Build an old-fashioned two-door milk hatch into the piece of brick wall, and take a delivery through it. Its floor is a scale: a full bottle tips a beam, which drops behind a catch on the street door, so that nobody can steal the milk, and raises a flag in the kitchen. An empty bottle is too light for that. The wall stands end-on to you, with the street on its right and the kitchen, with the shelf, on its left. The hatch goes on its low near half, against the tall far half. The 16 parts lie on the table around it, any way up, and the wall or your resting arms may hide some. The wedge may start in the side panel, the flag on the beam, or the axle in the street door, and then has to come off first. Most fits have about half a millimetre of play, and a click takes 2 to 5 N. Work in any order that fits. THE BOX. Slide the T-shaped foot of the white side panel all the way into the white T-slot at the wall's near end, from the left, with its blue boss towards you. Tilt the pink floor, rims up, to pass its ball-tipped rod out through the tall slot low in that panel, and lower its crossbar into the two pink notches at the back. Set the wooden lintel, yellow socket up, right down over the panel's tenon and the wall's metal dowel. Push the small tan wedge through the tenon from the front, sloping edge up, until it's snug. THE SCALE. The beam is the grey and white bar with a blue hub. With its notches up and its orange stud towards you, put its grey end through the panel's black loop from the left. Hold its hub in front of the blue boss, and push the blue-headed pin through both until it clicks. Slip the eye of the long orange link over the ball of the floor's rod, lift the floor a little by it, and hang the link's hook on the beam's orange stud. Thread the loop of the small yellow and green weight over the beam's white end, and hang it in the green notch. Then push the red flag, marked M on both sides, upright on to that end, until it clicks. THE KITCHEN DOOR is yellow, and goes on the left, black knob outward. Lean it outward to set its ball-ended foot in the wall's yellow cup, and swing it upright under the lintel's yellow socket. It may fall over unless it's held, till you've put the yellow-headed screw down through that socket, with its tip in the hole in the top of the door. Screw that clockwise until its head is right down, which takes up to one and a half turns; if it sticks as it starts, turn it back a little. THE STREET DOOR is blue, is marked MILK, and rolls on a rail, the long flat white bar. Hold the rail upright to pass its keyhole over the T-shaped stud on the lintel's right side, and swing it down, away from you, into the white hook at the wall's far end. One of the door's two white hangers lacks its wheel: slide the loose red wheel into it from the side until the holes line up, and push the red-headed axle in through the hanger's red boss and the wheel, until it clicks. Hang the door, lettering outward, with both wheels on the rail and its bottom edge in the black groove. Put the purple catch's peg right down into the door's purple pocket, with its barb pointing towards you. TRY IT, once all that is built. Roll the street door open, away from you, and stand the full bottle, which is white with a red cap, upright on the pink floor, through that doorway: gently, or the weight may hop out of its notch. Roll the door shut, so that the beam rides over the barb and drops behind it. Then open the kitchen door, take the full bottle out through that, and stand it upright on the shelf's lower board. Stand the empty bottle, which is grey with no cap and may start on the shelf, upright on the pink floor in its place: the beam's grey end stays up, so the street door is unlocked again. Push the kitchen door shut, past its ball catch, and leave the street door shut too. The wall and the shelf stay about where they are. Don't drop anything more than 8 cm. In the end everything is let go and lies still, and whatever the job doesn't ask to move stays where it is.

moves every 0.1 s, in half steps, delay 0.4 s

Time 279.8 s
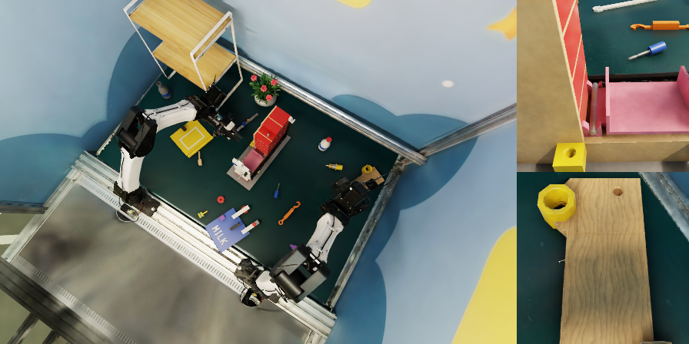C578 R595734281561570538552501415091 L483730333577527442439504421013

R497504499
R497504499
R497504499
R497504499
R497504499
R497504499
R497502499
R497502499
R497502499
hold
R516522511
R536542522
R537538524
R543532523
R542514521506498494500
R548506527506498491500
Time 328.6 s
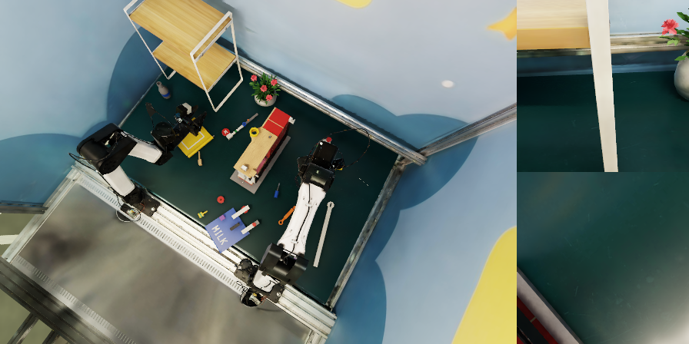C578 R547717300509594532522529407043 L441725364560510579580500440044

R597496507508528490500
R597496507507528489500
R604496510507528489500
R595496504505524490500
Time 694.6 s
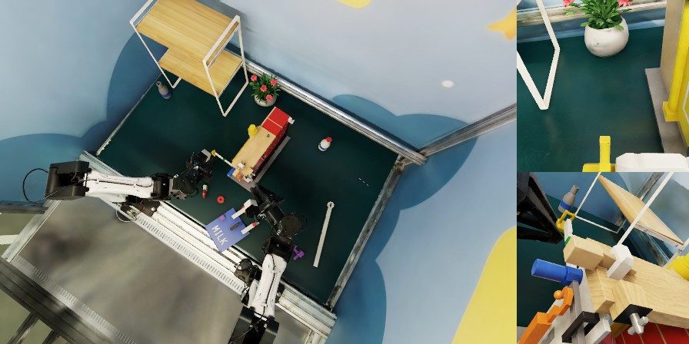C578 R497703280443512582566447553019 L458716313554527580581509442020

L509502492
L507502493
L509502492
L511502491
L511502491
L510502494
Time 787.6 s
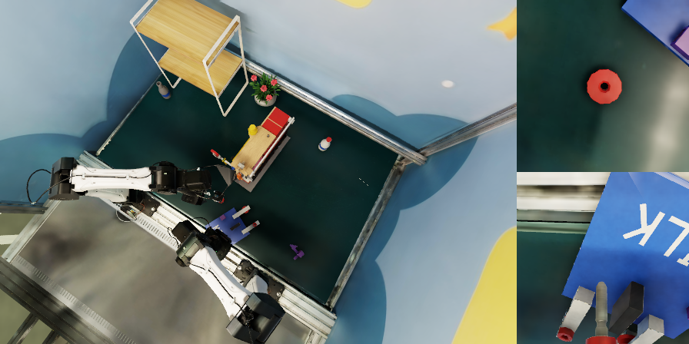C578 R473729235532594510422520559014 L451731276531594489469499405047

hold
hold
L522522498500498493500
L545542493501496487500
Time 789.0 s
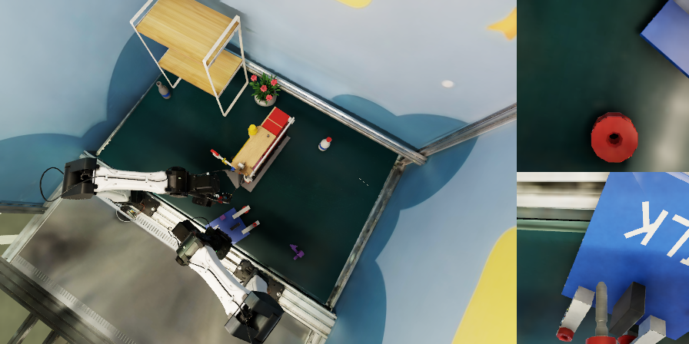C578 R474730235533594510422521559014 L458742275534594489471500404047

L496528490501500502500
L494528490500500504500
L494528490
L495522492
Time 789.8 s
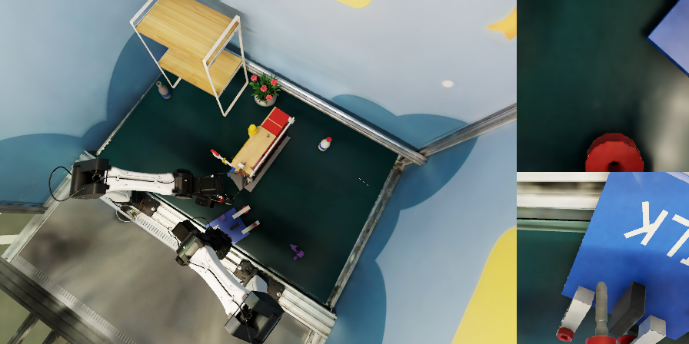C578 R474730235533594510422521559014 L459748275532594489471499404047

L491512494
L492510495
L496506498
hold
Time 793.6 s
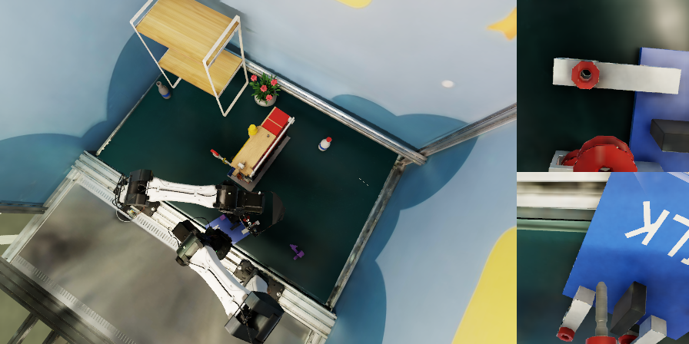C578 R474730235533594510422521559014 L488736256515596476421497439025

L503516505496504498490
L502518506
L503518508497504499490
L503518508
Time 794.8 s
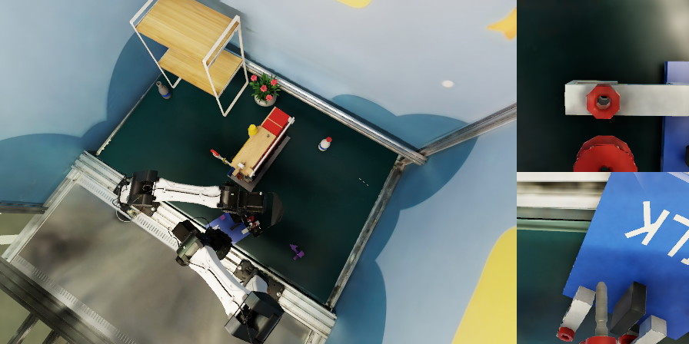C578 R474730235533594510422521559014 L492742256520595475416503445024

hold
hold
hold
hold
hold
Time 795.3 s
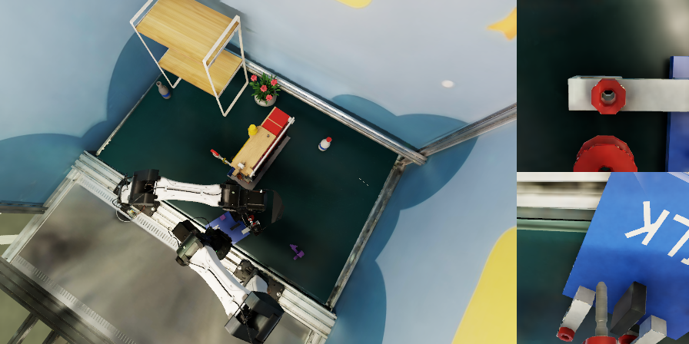C578 R474730235533594510422521559014 L492743257519595474416502445024

R494518506503500501490 L500508500
R490532511504500502490 L500516500
R487538513505500504490 L502520499
R488540515 L504522495
R489536512 L508516490
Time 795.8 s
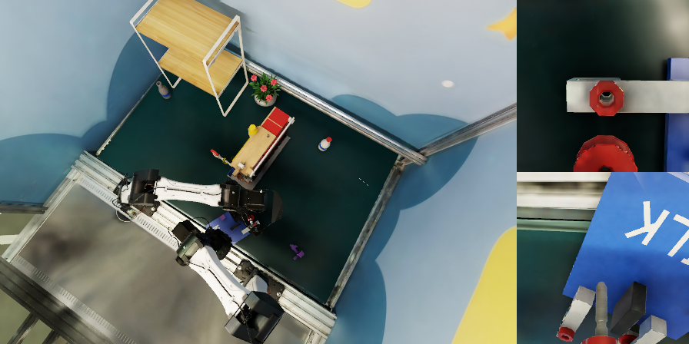C578 R474730235533594510422521559014 L492743256519594473416501445024

R492534510501500502490 L510512489499502498490
R492530510 L508510490
R494526509 L508506490
R496524505499500498490 L508500490
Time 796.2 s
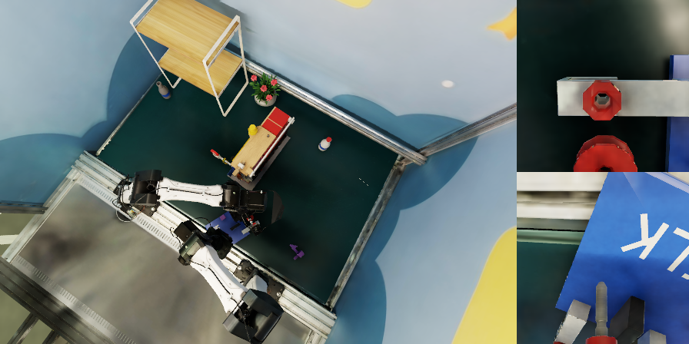C578 R474734235532594511422520559014 L491746256518595473416500445024

R499524503 L508496490
R499524503498500497490 L506496491
R499518503 L506496491
R496514505 L506496491
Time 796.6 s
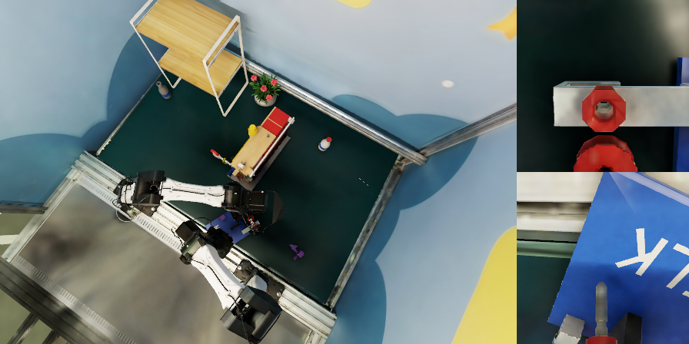C578 R474737235532594511422520559014 L492748256517595473416499445024

R496510505 L506496494
R498510504 L505498497
R498510504 L504498500
R498510504 L504496500
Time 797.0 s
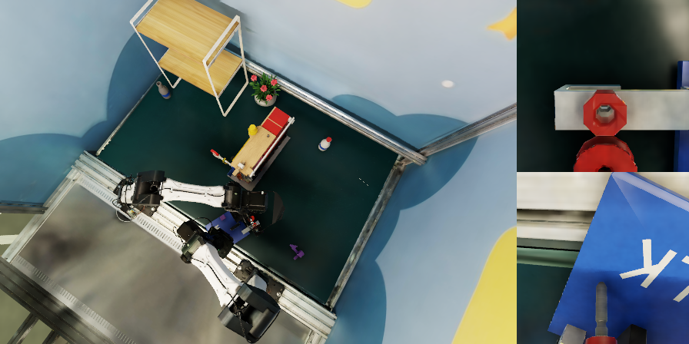C578 R474739235533594510422521559014 L492748256518595473416500446024

R498510504 L503496501
R498508504 L503496501
R498508504 L503496501
R498508504 L503496501
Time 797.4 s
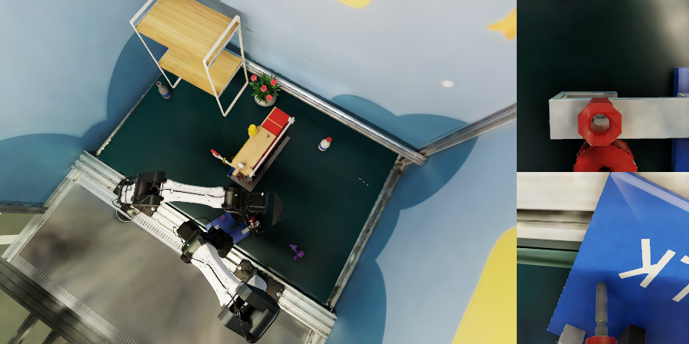C578 R474739235533594510422521559014 L492748255518595473416500446024

R498508504
R498508504
R498508504
R498508504
R498508504 L499500498
R498508504 L500500496503498501490
R498508504 L501502494
R498508504 L503502493
R498508504 L504504495
R498508504 L505508497
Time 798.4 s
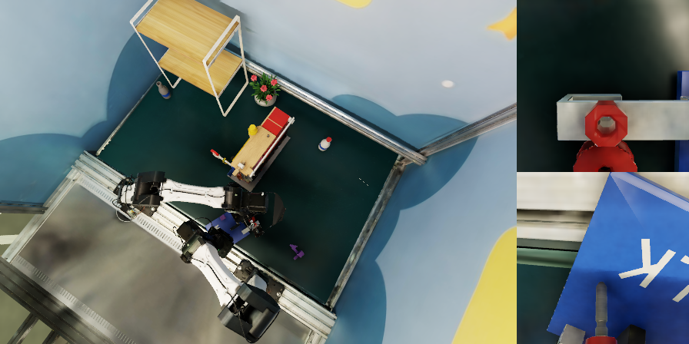C578 R474740235533594510422521559014 L493748255518594472416501446024

R498508504 L506508494
R498508504 L506508491
R498508504 L506506491
R498508504 L506506494
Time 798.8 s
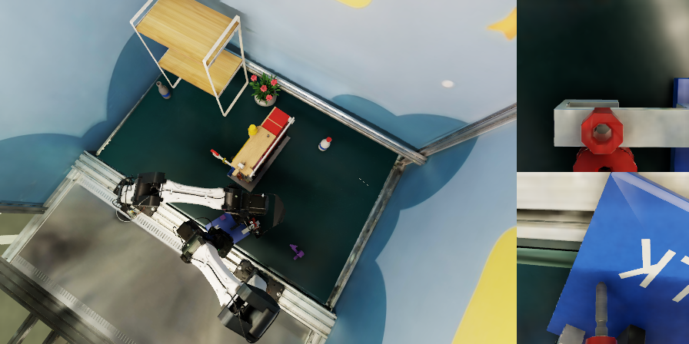C578 R474740235533594510422521559014 L493748254518594473416500445024

R498508504 L505506497
R498508504 L503506501
R498508504 L501506502
R498508504 L499506503
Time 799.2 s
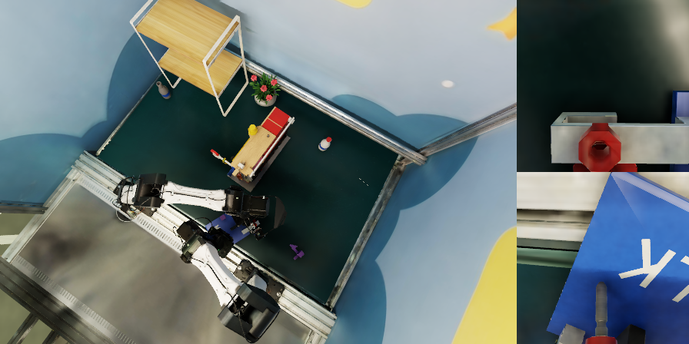C578 R474740235533594510422521559014 L493748253518594473416500446024

R498508504 L499506503
R498508504 L499506503
R498508504 L499506503
R498508504 L499506503
R498508504 L499506503
R498508504 L499506503
R498508504 L500500500
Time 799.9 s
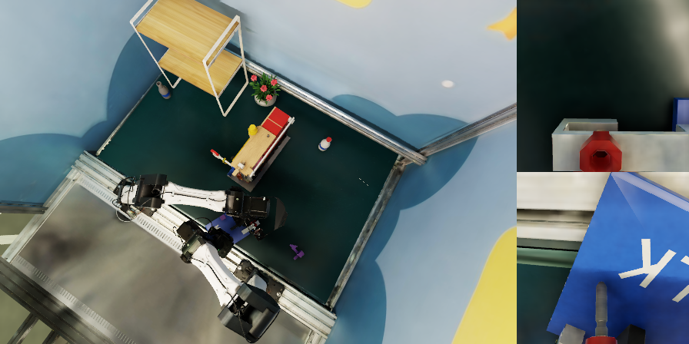C578 R474740235533594510422521559014 L494748252519594473416501445024

R498508504
R498508504
R498508504
R498508504
R498508504 L501500497
R498508504 L501498494
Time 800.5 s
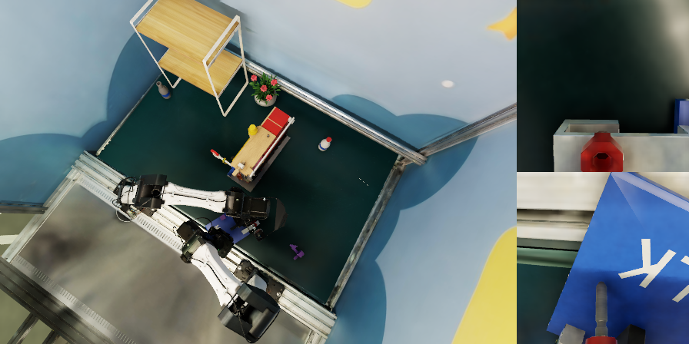C578 R474740235533594510422521559014 L494748252519595474416502446024

R498508504 L503498493
R498508504 L500498493
R498508504 L497498492
R498508504 L497498495
R498508504 L497498495
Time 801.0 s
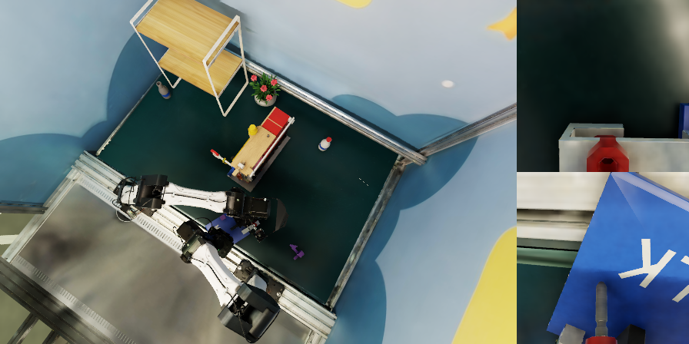C578 R474740235533594510422521559014 L495748252519595474416502445024

R498508504 L495498496
R498508504 L495498496
R498508504 L495498496
R498508504 L495498496
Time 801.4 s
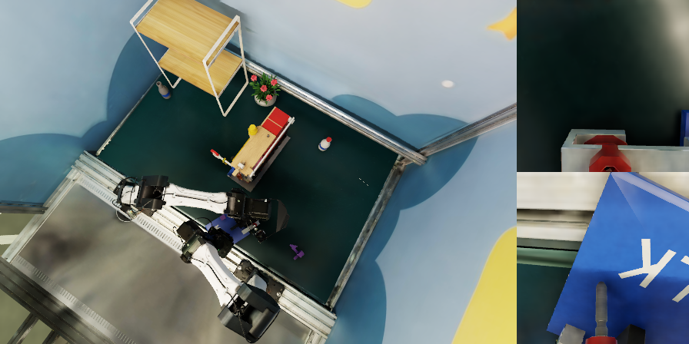C578 R474740235533594510422521559014 L496748251519595474417502445024

R498508504 L495498496
R498508504 L495498496
R498508504 L496500498
R498508504 L496500498
R498508504
R498508504
R498508504
R498508504
R498508504
R498508504
R498508504
R498508504 L498498501497500499514
R498508504 L500498500497500499509
R498508504 L498500501500500500507
R498508504
R498508504
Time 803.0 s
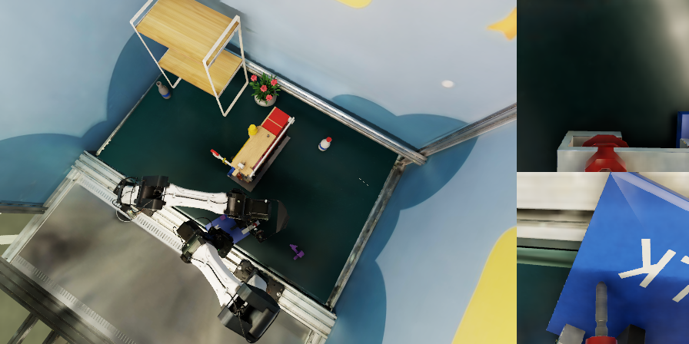C578 R474740235533594510422521559014 L495748251519595474416502445024

R498508504
R498508504 L504498502
R498508504 L506496501
R498508504 L506496501
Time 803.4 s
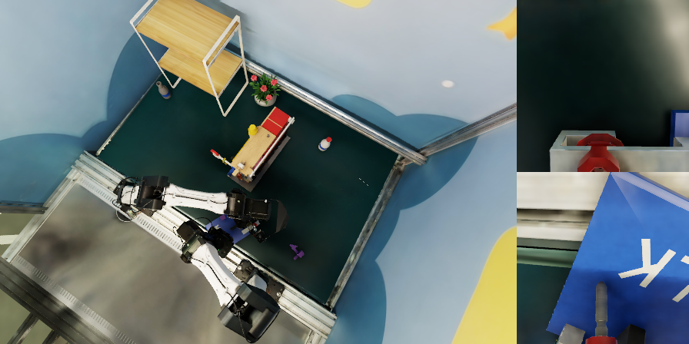C578 R474740235533594510422521559014 L495748250518595473416500445032

R498508504 L506496501
R498508504 L506496501
R498508504 L506496501
R498508504 L504498502
R498508504 L503498501
R498508504 L503498501
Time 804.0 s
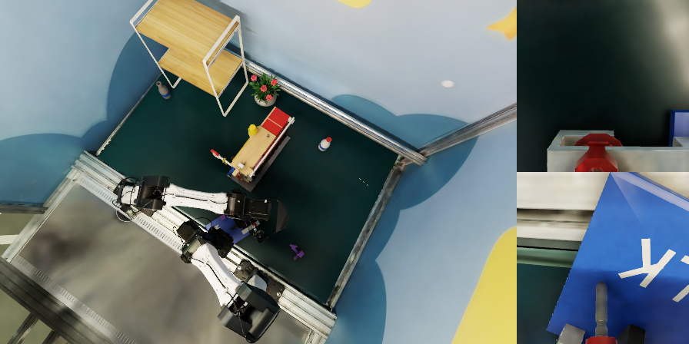C578 R474740235533594510422521559014 L494748250518595473416500445032

R498508504 L501498502
R498508504
R498508504 L496496512
R498508504 L492496524
R498508504 L489496524
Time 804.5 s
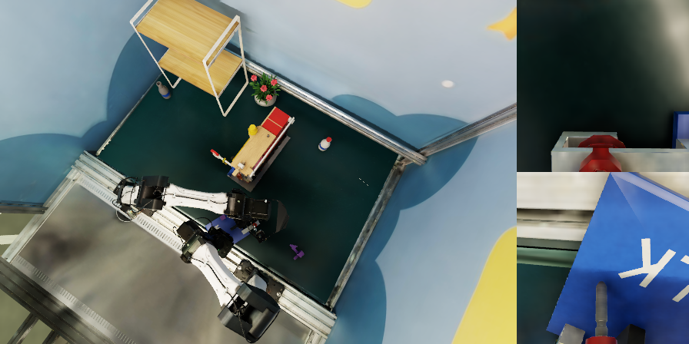C578 R474740235533594510422521559014 L495748250518595474416501445032

R498508504 L493490519
R498508504 L501482509498500497490
R498508504 L503484501498502497490
R498508504 L506484494498502497494
R498508504 L508486490
R498508504 L511486491
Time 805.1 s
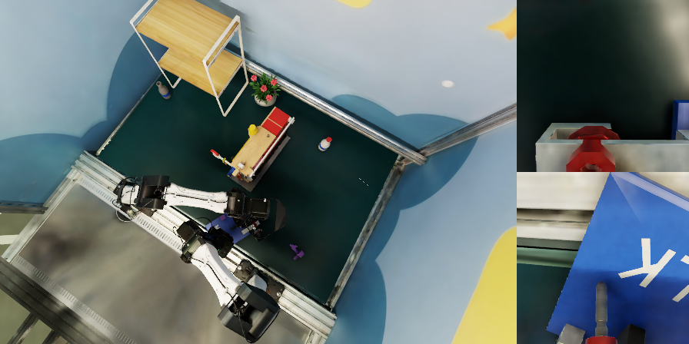C578 R474740235533594510422521559014 L493750252516595474416499445030

R497508502 L512486490499502498500
R498508504 L510482496
R498508504 L500480504
R498508504 L489476516
R497508502 L483464525
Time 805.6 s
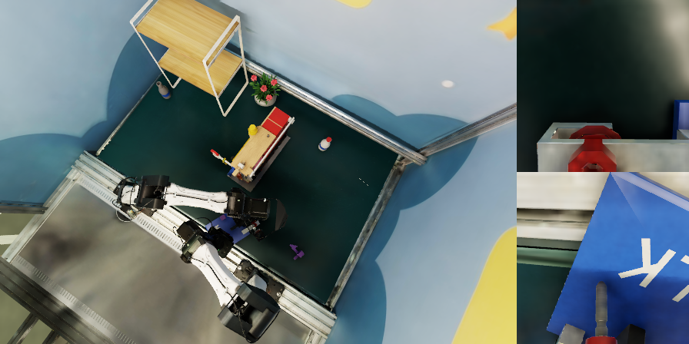C578 R474740235533594510422521559014 L493750252516595474416500445023

R497508502 L488464522
R498508504 L493462519
R498508504 L500462512497500495500
R498508504 L503462508497502492500
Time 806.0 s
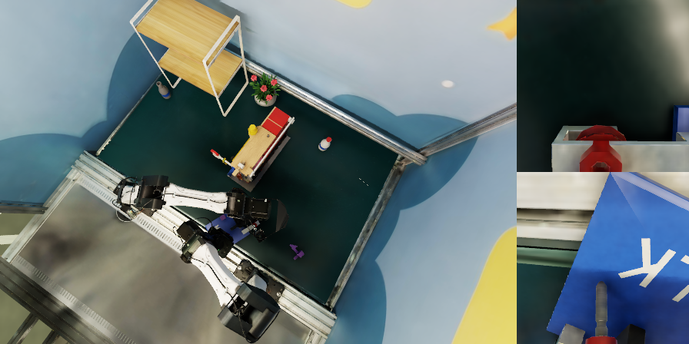C578 R474740235533594510422521559014 L494748251517595474416500446023

R497508502 L503464505497502492500
R497508502 L502466506497502495500
R498508504 L500474504
R497508502 L499486503
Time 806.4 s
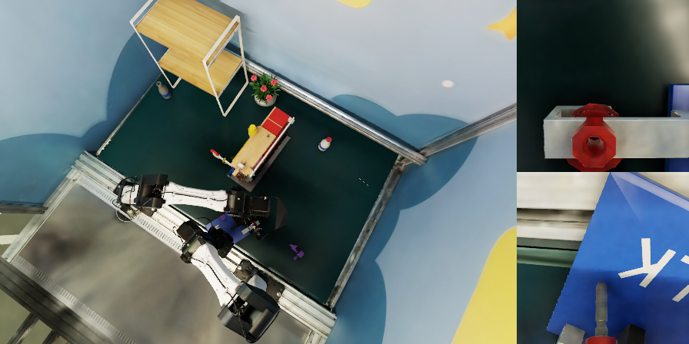C578 R474740235533594510422521559014 L492748253515596474416498445023

R497508502 L500494500
R498508504 L502496496
R497508502 L503496498
R498508504 L503496498
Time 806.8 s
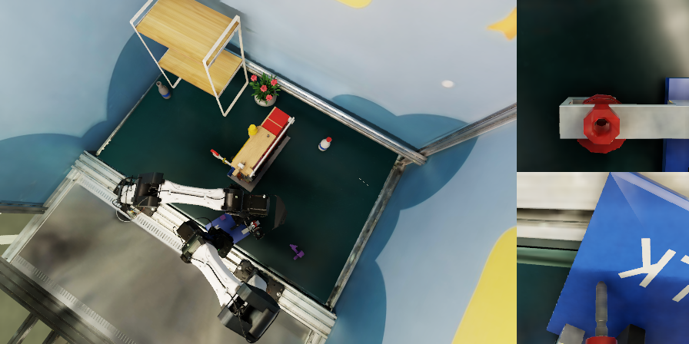C578 R474740235533594510422521559014 L493744254517595474416500446023

R497508502
R497508502
R497508502
R497508502 L507514493501500497500
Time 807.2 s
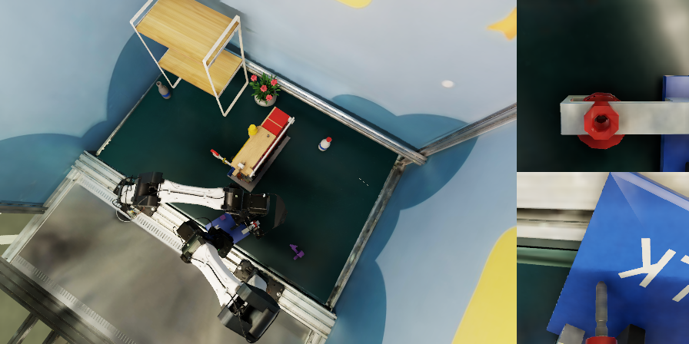C578 R474740235533594510422521559014 L493743254517595473416500446023

R497508502 L515524486500500493500
R497508502 L514532481501500494500
R497508502 L510540482
R497508502 L503540479502498503500
R497508502 L499540479502498506500
R497508502 L498542485503498508500
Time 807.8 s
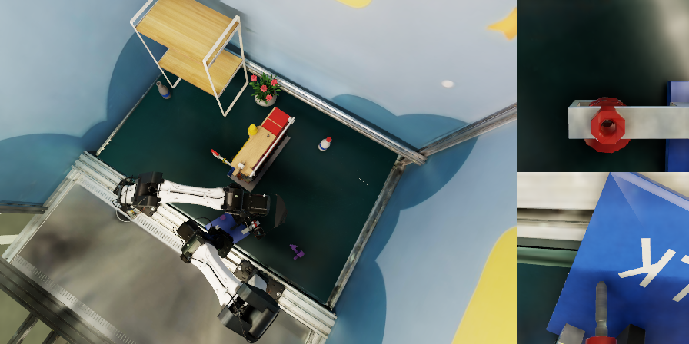C578 R474740235534594510422521559014 L494743254519594473416502446023

R497508502 L498542489503498508500
R497508502 L494534499503498508500
R497508502 L491528508503498508500
R497508502 L486514516503496508500
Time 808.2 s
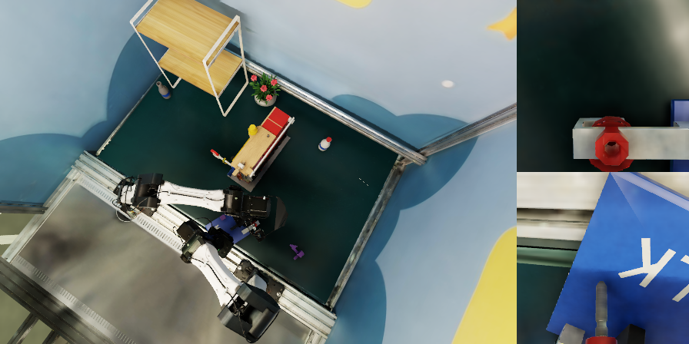C578 R474740235534594510422521559014 L496743251521594472415504447023

R497508502 L482500523503496508500
R497508502 L484500520502496506500
R497508502 L487500517
R497508502 L492500510
R497508502 L492502503
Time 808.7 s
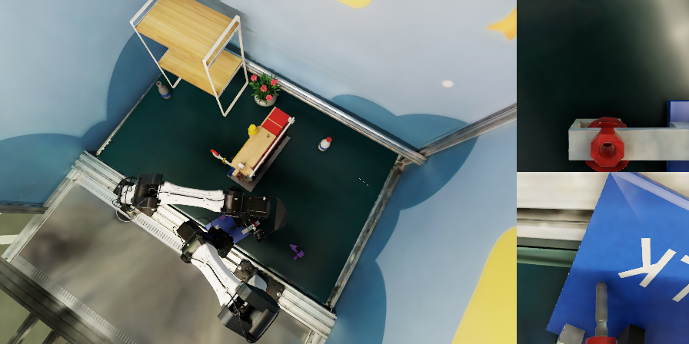C578 R474740235534594510422521559014 L495743251520594472415503447023

R497508502 L491504501
R497508502 L491506501
R497508502 L491506501
R497508502 L494506502
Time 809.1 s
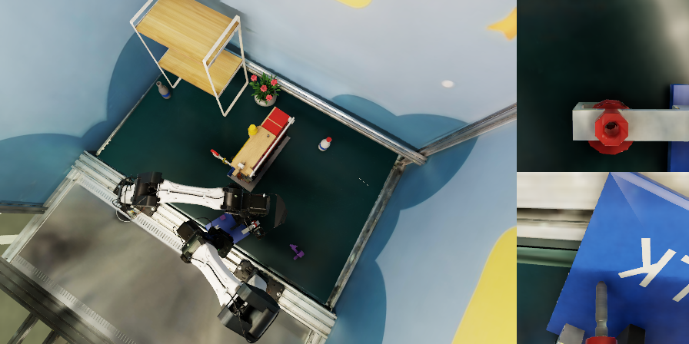C578 R474740235534594510422521559014 L494743253520594473416502446023

R497508502 L498504501
R497508502
R497508502
R497508502 L501508497500502500494
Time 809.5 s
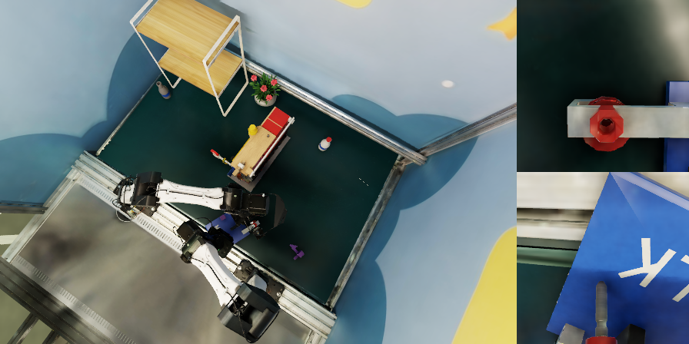C578 R474740235534594510422521559014 L494743254519594473416501446023

R497508502 L503514493500502500494
R497508502 L504520491
R497508502 L505518492
R497508502 L507522493
R497508502 L506526491
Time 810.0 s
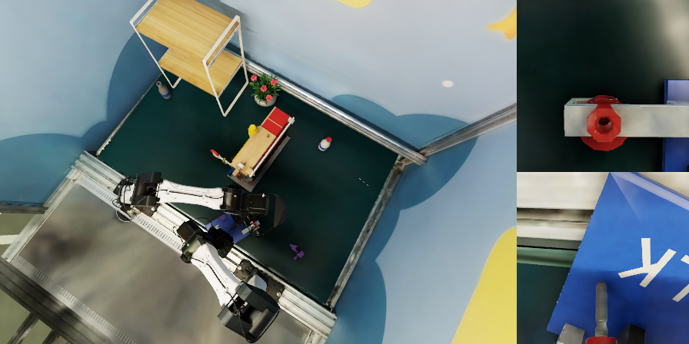C578 R474740235534594510422521559014 L493743254519594473416501446019

R497508502 L508530490
R497508502 L505532490
R497508502 L505528490
R497508502 L505528490
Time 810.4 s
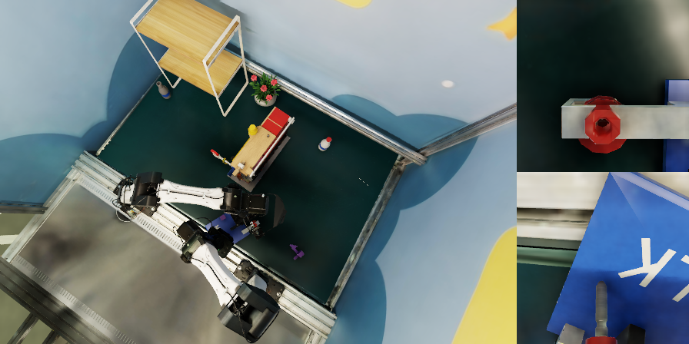C578 R474740235534594510422521559014 L493744254519594473416501446018

R497508502 L504528491
R497508502 L502528492
R497508502 L502528492
R497508502 L502528492
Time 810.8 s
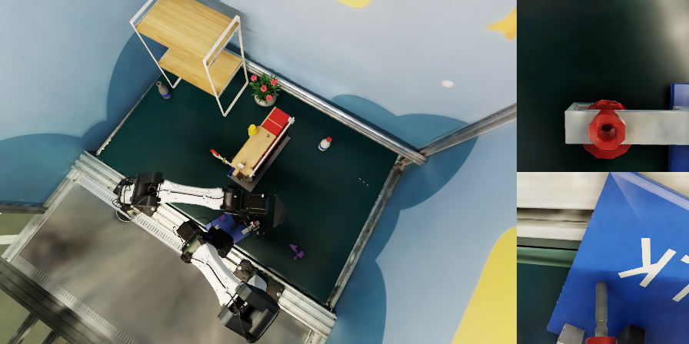C578 R474740235534594510422521559014 L494745253520594473416502446018

R497508502 L500526493
R497508502 L500526496
R497508502 L499518498
R497508502 L500506500
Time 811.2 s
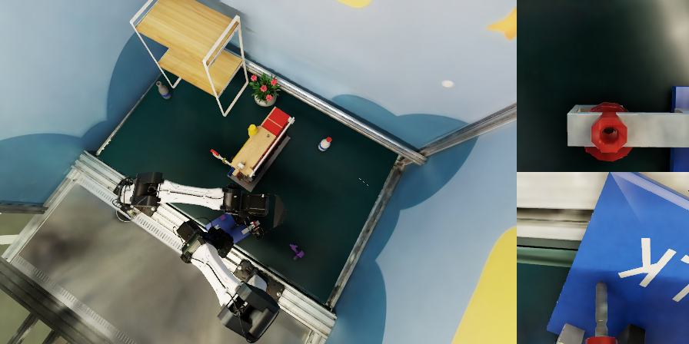C578 R474740235534594510422521559014 L494745253521594472416503446018

R497508502
R497508502
R497508502
R497508502 L503498498
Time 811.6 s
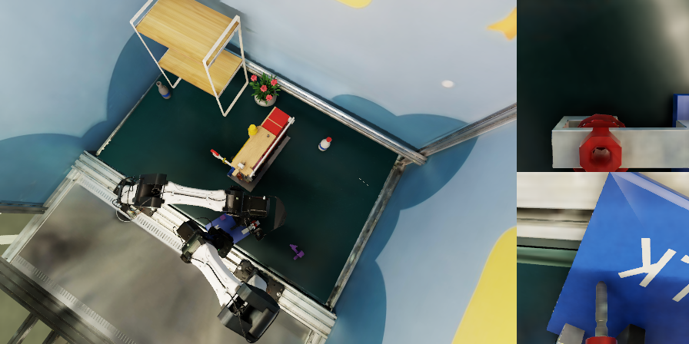C578 R474740235534594510422521559014 L494748252519594472415501447018

R497508502 L506498494
R497508502 L506498491
R497508502 L510498489
R497508502 L511498491
R497508502 L510496494
R497508502 L503488505
R497508502 L500480514501500502500
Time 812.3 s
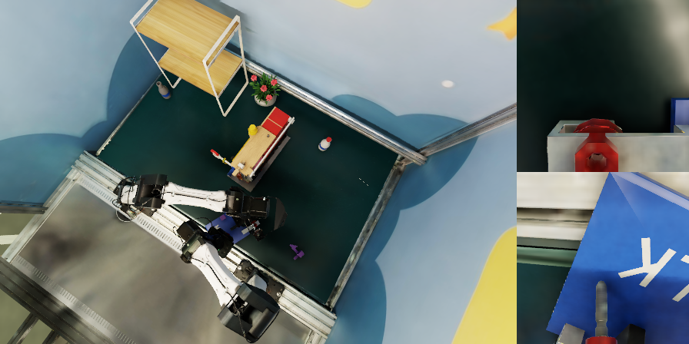C578 R474740235534594510422521559014 L494749251518594472416501446018

R497508502 L495466522502498499500
R497508502 L493454530
R497508502 L493458526
R497508502 L496458524
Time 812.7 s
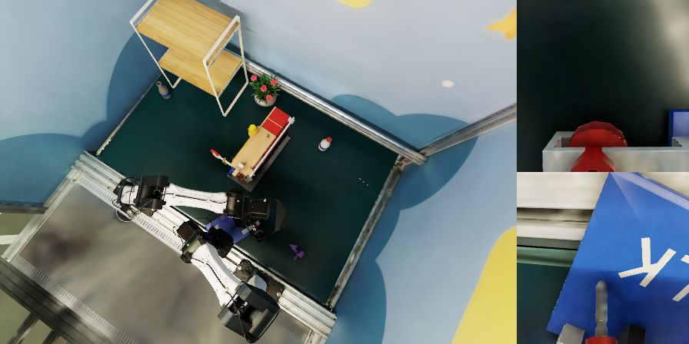C578 R474740235534594510422521559014 L494749250518594472416500446018

R497508502 L502456518500500493500
R497508502 L501456513500502493500
R497508502 L503456512500502493500
R497508502 L504460510500502493500
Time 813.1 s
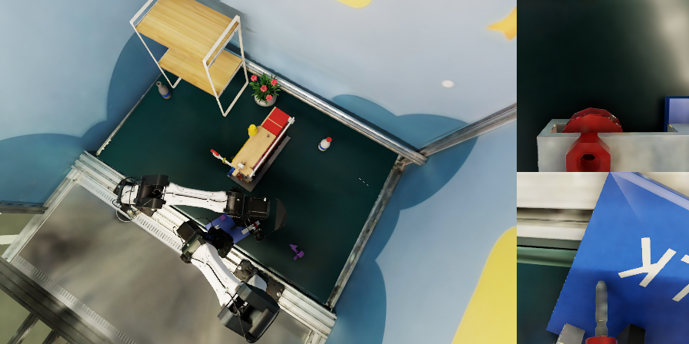C578 R474740235534594510422521559014 L493749251516595473416498446018

R497508502 L504470507500502493500
R497508502 L504486502
R497508502
R497508502 L502506499
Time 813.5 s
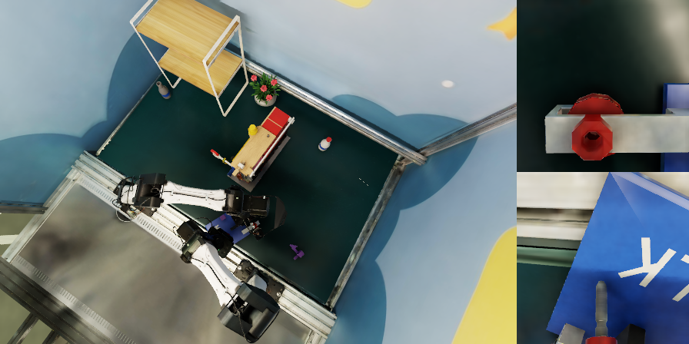C578 R474740235534594510422521559014 L492746253516595473416499446018

R497508502 L502506499
R497508502 L502506499
R497508502 L502506499
R497508502 L502506499
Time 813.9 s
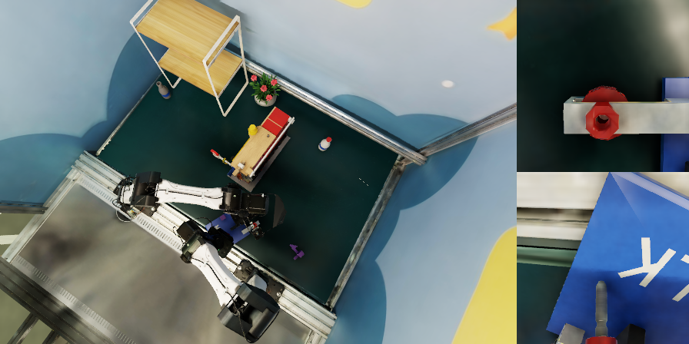C578 R474740235534594510422521559014 L493743254519594473416502447018

R497508502 L502504499
R497508502 L502504499
R497508502 L502504499
R497508502 L500506500
R497508502 L500506500
R497508502 L500506500
R497508502 L500506500
R497508502 L500506500
R497508502 L500506500
R497508502 L500506500
R497508502 L500506500
R497508502 L496478505498498501500
R497508502 L492450510496496500500
R497508502 L500432504485490488500
R497508502 L505422497475484476500
R497508502 L505420485466480465500
